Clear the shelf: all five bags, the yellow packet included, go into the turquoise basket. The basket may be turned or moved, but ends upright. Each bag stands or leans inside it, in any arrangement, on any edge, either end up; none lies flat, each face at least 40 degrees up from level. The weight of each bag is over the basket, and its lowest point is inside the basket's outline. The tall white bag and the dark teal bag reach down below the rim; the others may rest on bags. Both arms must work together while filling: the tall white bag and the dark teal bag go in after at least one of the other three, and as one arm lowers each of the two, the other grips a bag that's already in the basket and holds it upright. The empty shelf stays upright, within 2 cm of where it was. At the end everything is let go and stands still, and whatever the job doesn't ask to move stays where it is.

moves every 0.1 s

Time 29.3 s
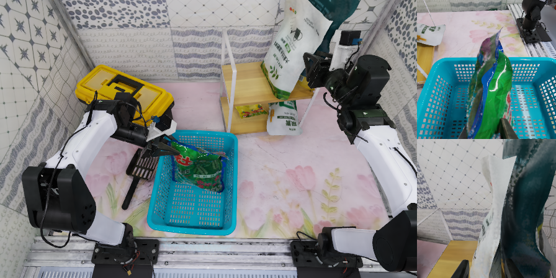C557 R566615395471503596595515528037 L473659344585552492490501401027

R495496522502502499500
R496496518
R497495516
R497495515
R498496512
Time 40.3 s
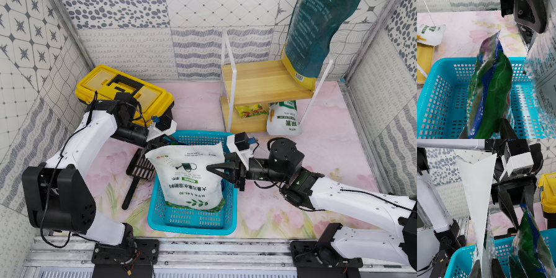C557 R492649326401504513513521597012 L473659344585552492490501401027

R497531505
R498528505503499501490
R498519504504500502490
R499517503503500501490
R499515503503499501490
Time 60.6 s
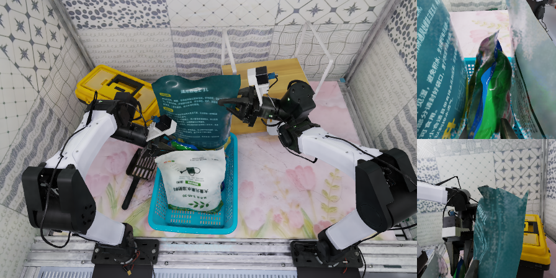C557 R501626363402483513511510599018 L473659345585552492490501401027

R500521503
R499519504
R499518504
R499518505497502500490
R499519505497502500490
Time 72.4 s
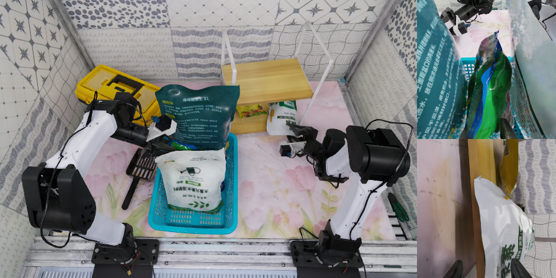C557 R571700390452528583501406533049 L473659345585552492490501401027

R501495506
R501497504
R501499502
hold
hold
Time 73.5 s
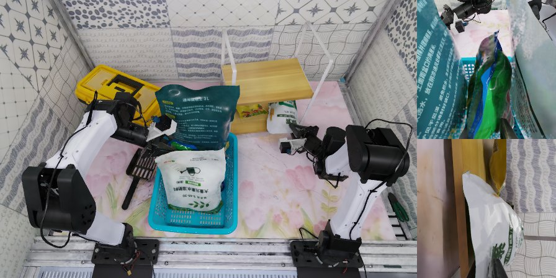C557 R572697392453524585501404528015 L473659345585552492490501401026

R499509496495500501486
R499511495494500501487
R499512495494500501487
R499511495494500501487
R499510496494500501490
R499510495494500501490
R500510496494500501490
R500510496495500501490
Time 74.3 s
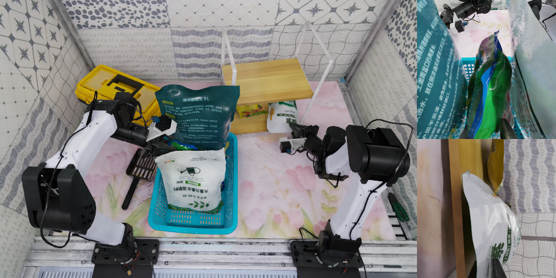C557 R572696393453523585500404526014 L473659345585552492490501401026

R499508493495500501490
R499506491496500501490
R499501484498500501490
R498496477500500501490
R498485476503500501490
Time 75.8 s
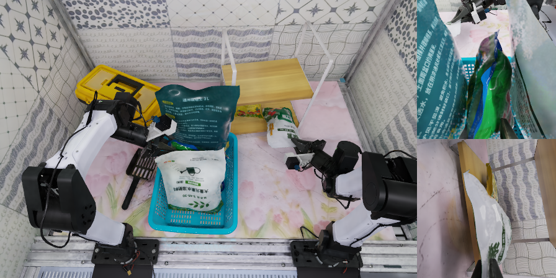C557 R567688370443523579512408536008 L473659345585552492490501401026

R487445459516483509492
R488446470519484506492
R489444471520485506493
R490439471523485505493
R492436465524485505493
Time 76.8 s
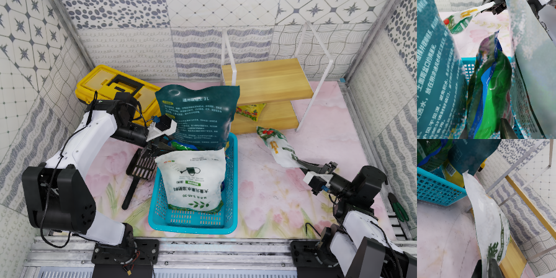C557 R561673341425507565544431558008 L473659345585552492490501401026

R489426475504486509493
R492420481502489507493
R495430488509492501493
R496428489508494499493
R496429489505496500493
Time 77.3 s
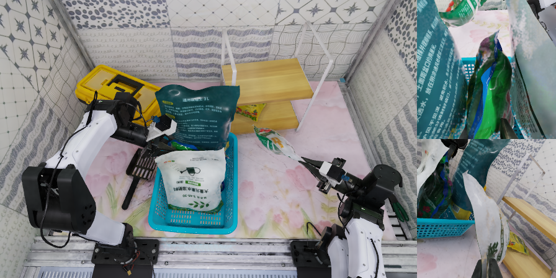C557 R559659336419501559552457574008 L473659345585552492490501401026

R497421489503498501493
R497420489502500500493
R496424488501501500493
R497431490499502501493
R498439492497503501493
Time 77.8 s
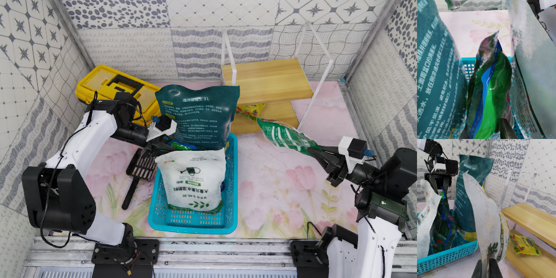C557 R558639334420503560559485579008 L473659345585552492490501401026

R501446495495504500493
R502448498495504499493
R502451499496503497493
R500455498497501496493
R499457499498499495493
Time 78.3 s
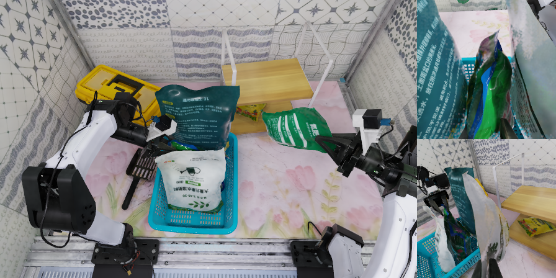C557 R561629335425517564566522571008 L473659345585552492490501401026

R497456500499498495493
R496462500499497493493
R494466501500495491493
R491474499502493487493
R489481497504491485493
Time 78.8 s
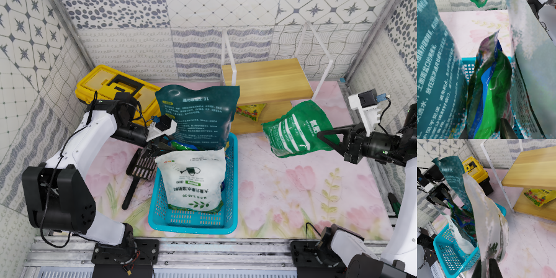C557 R560628335426541553567544559008 L473659345585552492490501401026

R484486491507488482493
R481488488510486481493
R477486485514482482493
R474483483516481484493
R472478481518479487493
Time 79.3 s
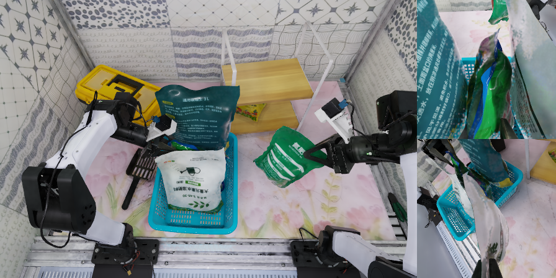C557 R551635324430566527562539568008 L473659345585552492490501401026

R470476479518479489493
R479473490519486495493
R478472491518487497493
R474471489518486498493
R476471493518487501493
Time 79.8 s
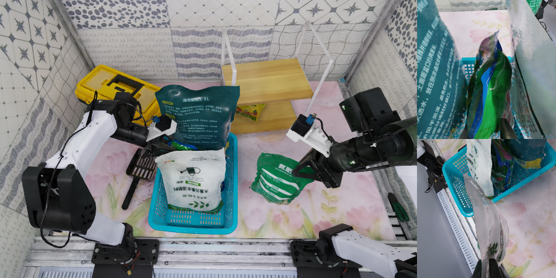C557 R542635312438578509548528583008 L473659345585552492490501401026

R470470494517487503493
R467471498517489503493
R464470497518487504493
R457469500518490508493
R453468504519493510493
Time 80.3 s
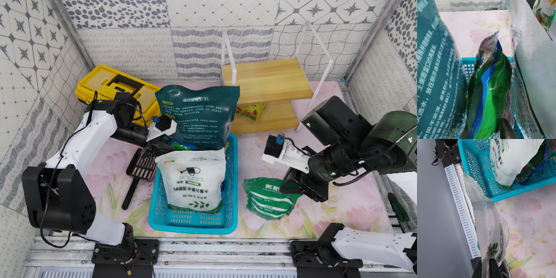C557 R535636304449586498534522591008 L473659345585552492490501401026

R445467505521492511493
R437466508520493515493
R432465512521496519493
R427464512520497522493
R435460516518499526493
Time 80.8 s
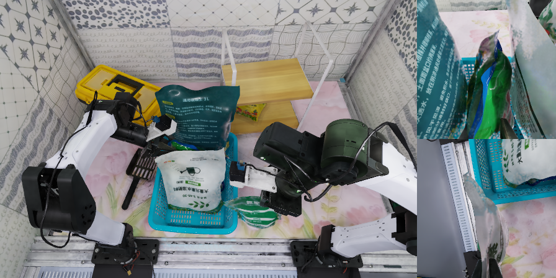C557 R525640297466594498521510597008 L473659345585552492490501401026

R443456518515500529493
R439459517515500530493
R430462514517497529493
R433462513515497529493
R440459514512499530493
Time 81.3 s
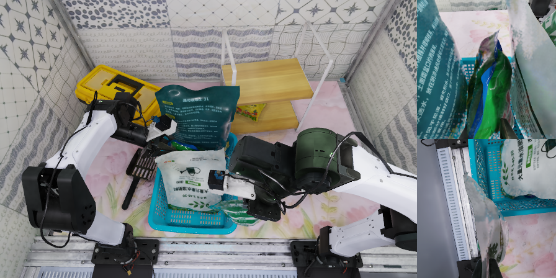C557 R514642297467594504517502599008 L473659345585552492490501401026

R437460514512499530493
R441460512512498529493
R429465511513497528493
R435463513512498529493
R429466513513498529493
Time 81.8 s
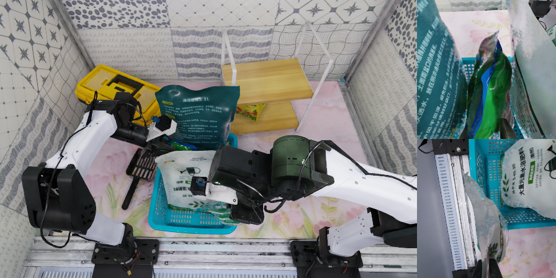C557 R506646297468595507513497599008 L473659345585552492490501401026

R439462513511499529493
R432463512513498529493
R436459513511499530493
R439457513510499531493
R442458513509500532493
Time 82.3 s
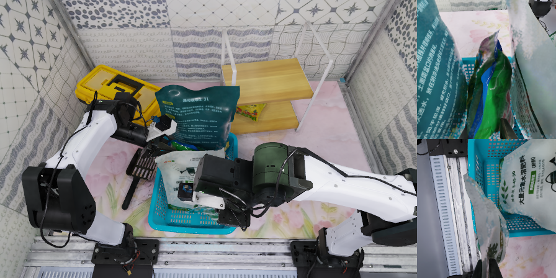C557 R501648297470595511511492599008 L473659345585552492490501401026

R431464512511498531493
R433464511510498530493
R437464511509499530493
R429468511509498530493
R432468511509498530493
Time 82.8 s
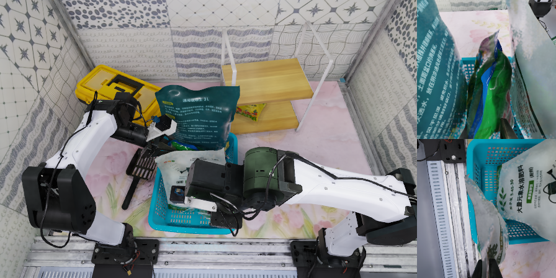C557 R496649298470594514509488599008 L473659345585552492490501401026

R435467511508498529493
R438466511507498529493
R440475510507498528493
R440485510507498528493
R442493509507498528493
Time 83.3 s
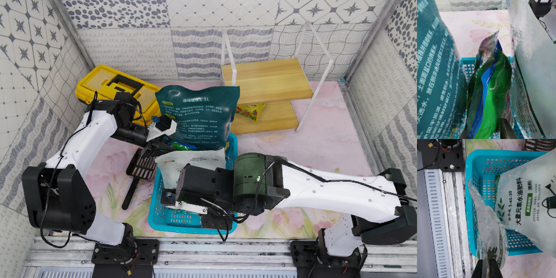C557 R490651298465592518508484598008 L473659345585552492490501401026

R449497509505499526493
R459497508504499522493
R467496508503500519493
R474496507502500515493
R478495506501500513493
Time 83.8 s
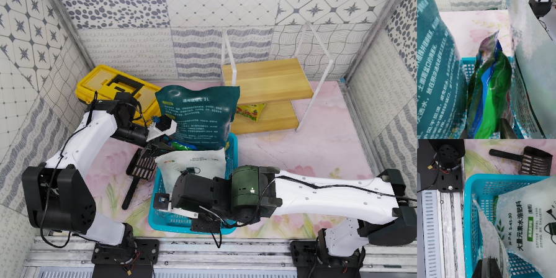C557 R483655299454586521509481598008 L473659345585552492490501401026

R481496506501500511493
R484497505501500510493
R486498505500501510493
R488500505500501509493
R489500505500501508493
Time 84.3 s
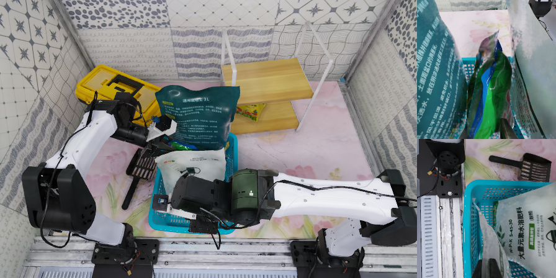C557 R481657299450584521509480598008 L473659345585552492490501401026

R490499505500501506493
R491498505499501505493
R492498505499501505493
R492498505499501505493
R492498505499501505493
R492498505499501505493
R492498505499501505493
R492498504499501505493
R492494505499501507493
R492490505499501508493
R492482504499500513493
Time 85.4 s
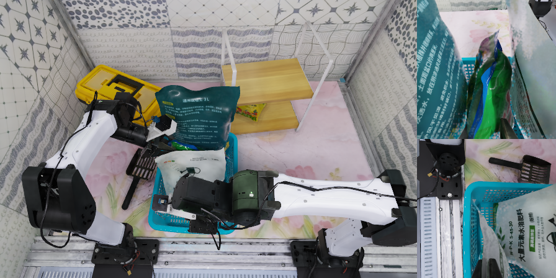C557 R480657299449583521508480598008 L473659345585552492490501401026

R492475504499499517493
R492472504500498523493
R490471504500498527493
R488474503500498531493
R485477503499498532493
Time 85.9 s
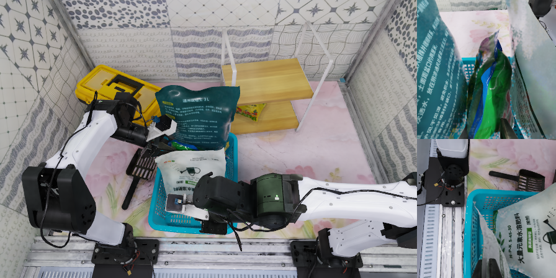C557 R483654298435573520508480598008 L473659345585552492490501401026

R482481503499497533493
R482483503499497533493
R483488502498497529493
R484491502498498525493
R485494502497498521493
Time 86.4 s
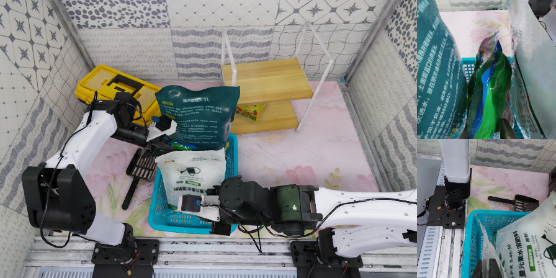C557 R482653299417553519510480597008 L473659345585552492490501401026

R486497501497498518493
R489496501497499514493
R491498501497499512493
R493500501496499511493
R494500501496499511493
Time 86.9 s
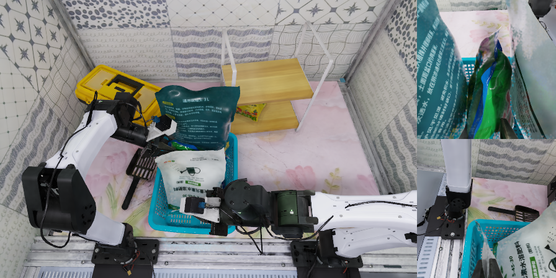C557 R480654299412544518510480597008 L473659345585552492490501401026

R495499501496500509493
R496499501496500507493
R496499501495500505493
R497501501495500505493
R497501501495501504493
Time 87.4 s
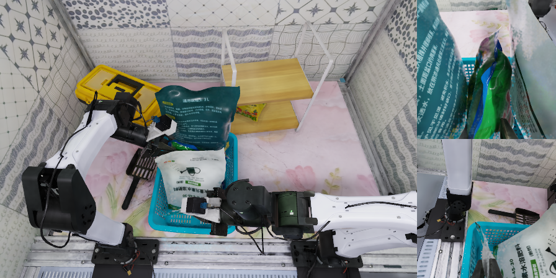C557 R479654299411541517510480597008 L473659345585552492490501401026

R497500501495501504493
R497500501495501504493
R497500501495501504493
R497494502495501505493
R497489502495501505493
R497476501495501505493
R497462502495501505493
R496452503496502506493
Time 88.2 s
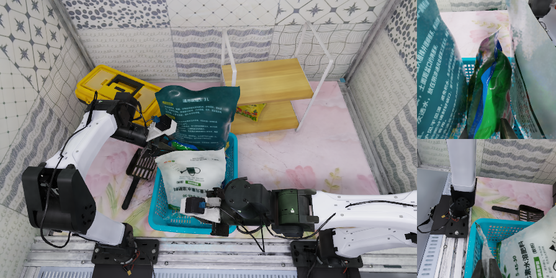C557 R480654298413547514507483598008 L473659345585552492490501401026

R495441504498502509493
R489438506500502516493
R484434506501501523493
R477434507503500533493
R471433507504499539493
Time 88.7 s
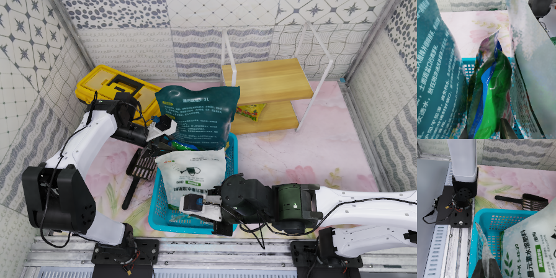C557 R482654297417553513507486599008 L473659345585552492490501401026

R468433507504498545493
R468433506504497547493
R470434505504497546493
R473435504504497545493
R477428502504497541493
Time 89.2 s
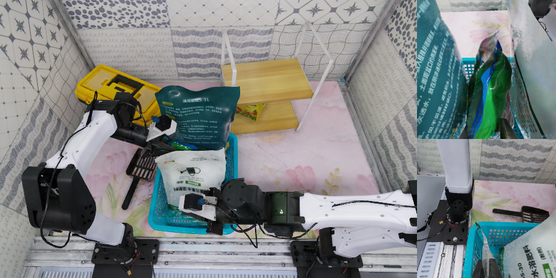C557 R476661300409540514510487599008 L473659345585551492490501401026

R481414500504497541493
R483406497505496539493
R484405497505496539493
R484405497505496539493
R484405497505496539493
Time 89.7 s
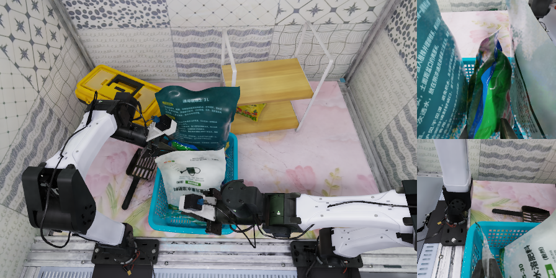C557 R476662301409539514510488599008 L473659345585551492490501401026

R484406497505496538493
R485407497505496538493
R486410498505497536493
R487414499505498535493
R489421500505499532493
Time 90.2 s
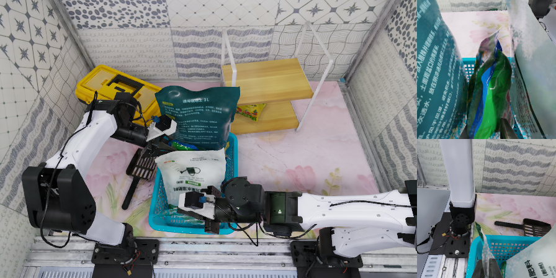C557 R474654299405529510507489599008 L473659345585551492490501401026

R490440502505500529493
R492461504505502525493
R494480509505504520493
R496494513505506515493
R497504514505507512493
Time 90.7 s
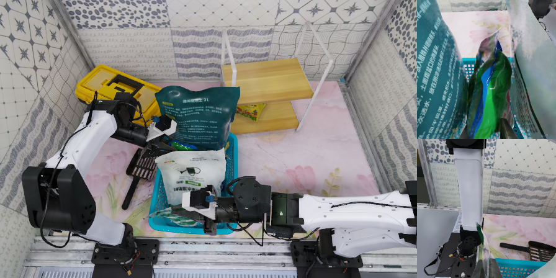C557 R472646296401514505503490599008 L473659345585551492490501401026

R496505514505508510493
R496502515505508511493
R497498515505508510493
R497501515505508510493
R498504515504508508493
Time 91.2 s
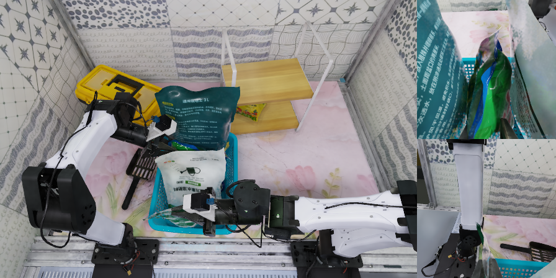C557 R471648296401511505504489599008 L473659345585551492490501401026

R498507515504508508493
R499509515504508506493
R499509515504508506493
R499509515504508505493
R499509515504508504493
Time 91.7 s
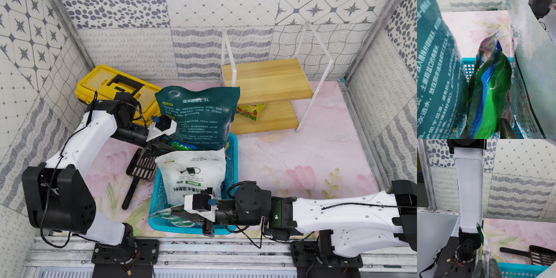C557 R471648296400508505504489599008 L473659345585551492490501401026

R499509515504508503493
R499509515504508503493
R500509513503507503493
R500508512503506501493
R500508509502505499493
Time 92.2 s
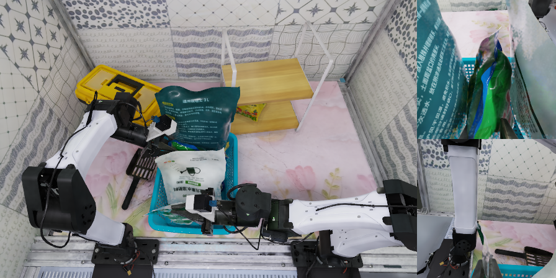C557 R471650298400504509508487599008 L473659345585552492490501401026

R500503505501503500493
R500490500501500503493
R500476500501499508493
R499472499501499509493
R499473498501499509493
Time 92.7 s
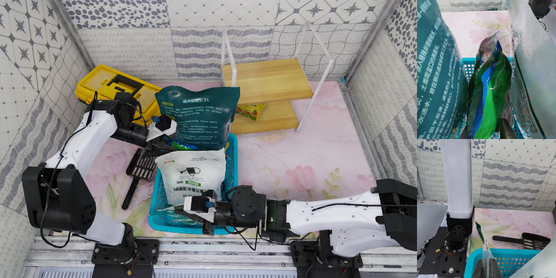C557 R472657300402513512511487599008 L473659345585551492490501401026

R499474498501499509493
R499476499501499508493
R499480499501499506493
R499486499501499504493
R499494500
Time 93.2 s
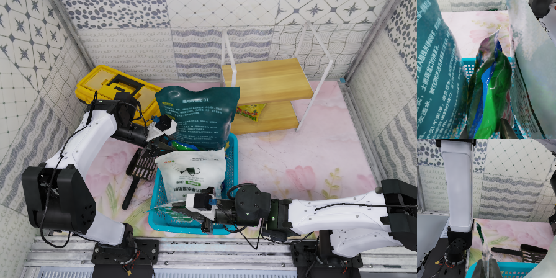C557 R471651300401505512511486598008 L473659345585551492490501401026

hold
R500505500
R500506500
R500505500
R500508500
R500510500
R500513500
R500516500
R500519500
R500523500
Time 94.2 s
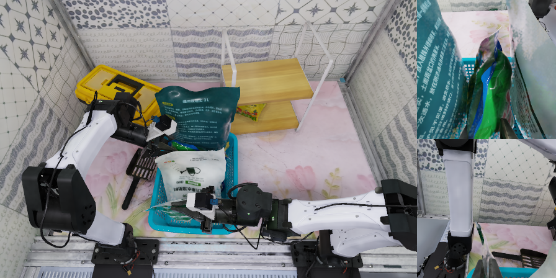C557 R471649300401501511511486598008 L473659345585551492490501401026

R500526500499500496493
R501528500499500495493
R501527500499500496493
R501527499499500496493
R501528499499500496493
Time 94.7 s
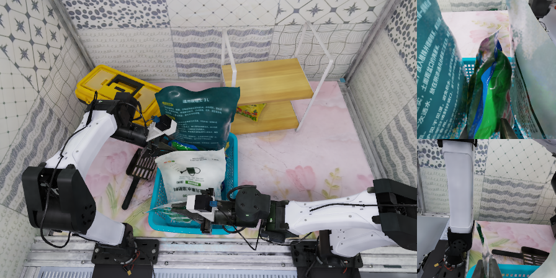C557 R471652300401502511511486598008 L473659345585551492490501401026

R502528499499500496493
R502527500499501497493
R502527500499501497493
R502527501499501497493
R502526501499501497493
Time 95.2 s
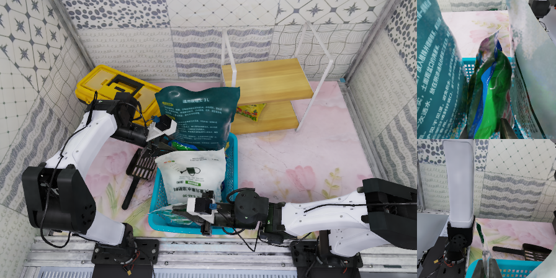C557 R471656299401502511511486598008 L473659345585551492490501401026

R502526501499501497493
R503526500499501497493
R503527500499501496493
R503529500499501496493
R503530500499500496493
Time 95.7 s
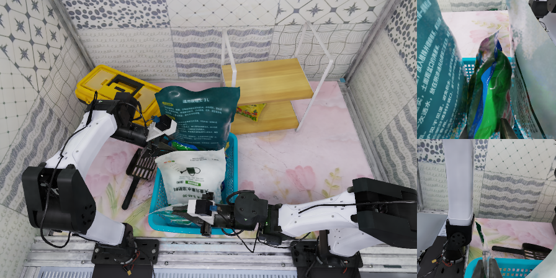C557 R470659300401501512511485598008 L473659345585551492490501401026

R503530500498500495493
R504530500498500495493
R504529498498500495493
R504531498498500495493
R504533499498500494493
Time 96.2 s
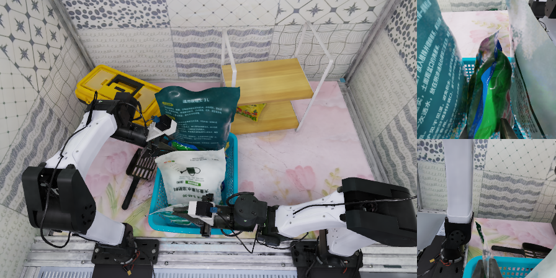C557 R470660300401499512512484598008 L473659345585551492490501401026

R504533499498500494493
R505534499497500493493
R505536498497500492493
R505535498497500492493
R505534498497500491493
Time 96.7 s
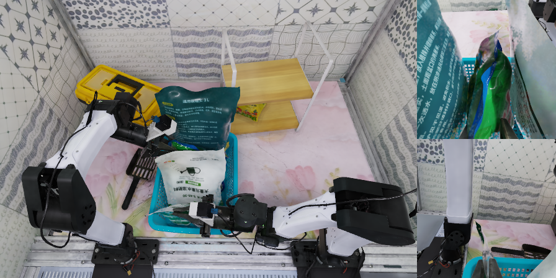C557 R470661300401497512513484598008 L473659345585552492490501401026

R505534498497500491493
R505534498497500491493
R505533498497500491493
R505533498497500490493
R504532498497499490493
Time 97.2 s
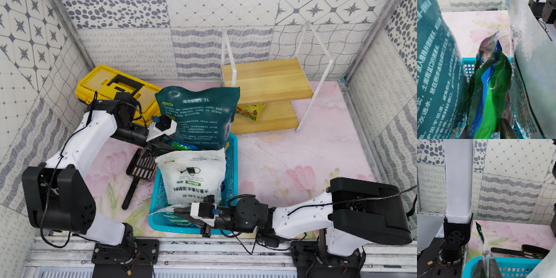C557 R470662300401495512513484598008 L473659345585552492490501401026

R503531498497499490493
R503530498497499490493
R502527498497499490493
R501521497497499492493
R500517496497498493493
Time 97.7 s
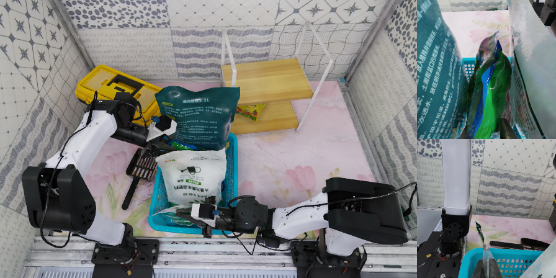C557 R471666301401499514514484598008 L473659345585552492490501400026

R500515496497498494493
R500514496497498494493
R500512496498498495493
R500512496498498495493
R500511496498498495493
R500511496498498495493
R500500500500500500493
R500500500
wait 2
R500501500500500499528
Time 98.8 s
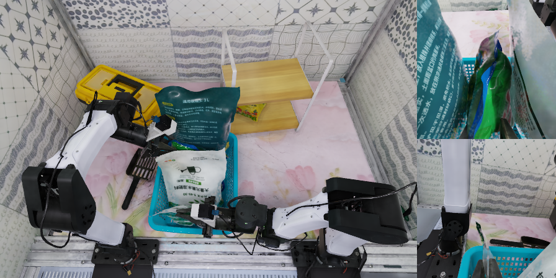C557 R471666301401500514514484598008 L473659345585552492490501401026

R500502500500500499528
R500500501501501500520
R500490507504503504500
R500488508504504505500
R500487507504504505500
R501487507504503505500
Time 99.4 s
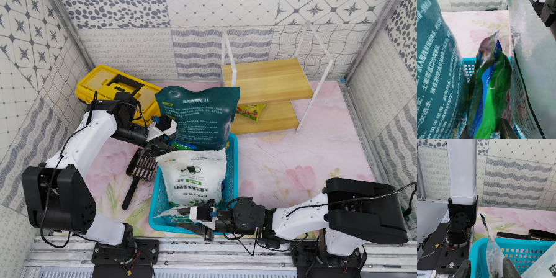C557 R471670299401506510510487599034 L473659345585552492490501401026

R502487506504503505500
R514488505503503505500
R526488502502502505500
R538488501503502504500
R542486498504502503500
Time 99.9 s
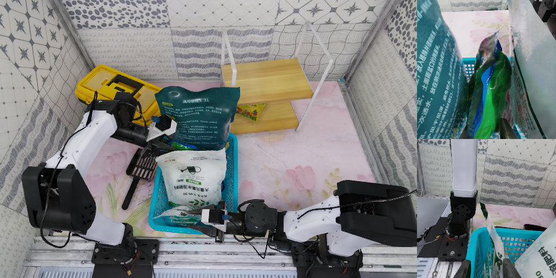C557 R480671298401505512511485598034 L473659345585552492490501401026

R537486499504501503500
R536493503507502498500
R537501507509504494500
R535506508510504492500
R534512514512505489500
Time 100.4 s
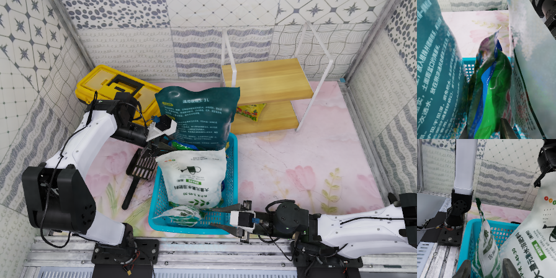C557 R496667299401504516515475596034 L473659345585552492490501401026

R533519521513506486500
R529522522512505485500
R527522524513505484500
R525523527513505483500
R522520525511504485500
